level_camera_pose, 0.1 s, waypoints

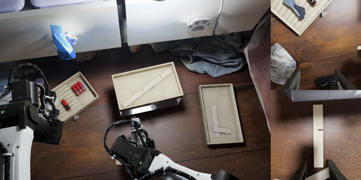R 10 942 115, -6 91 40, 99 -1 17, 39. L -260 787 127, 0 100 -1, 99 0 -12, 60. Camera 967, 0 95 32, 100 0 0
R503736279494591540599499517039 L435697282500600499599500488060

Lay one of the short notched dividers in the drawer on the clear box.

R503743278494591540598499517039
